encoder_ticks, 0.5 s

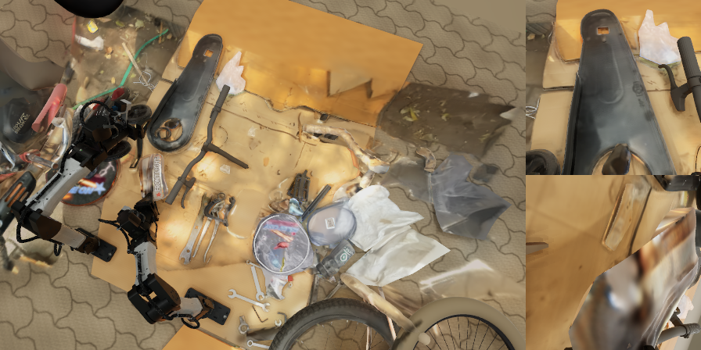R joints 62 110 64 6 24 -73, 291 131 80, 68 43 -59, 48 35 81, 36. L joints -2 105 92 -14 0 0, 556 258 267, 89 -3 -45, -3 -100 0, 81. Camera 374 -357 1244, 18 9 -98, 45 -90 0
2759,3303,2777,2117,2319,1213,36,2024,3241,3095,1892,2047,2044,81

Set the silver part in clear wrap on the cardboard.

2760,3386,2724,2285,2321,1213,26,2024,3241,3095,1892,2047,2044,81
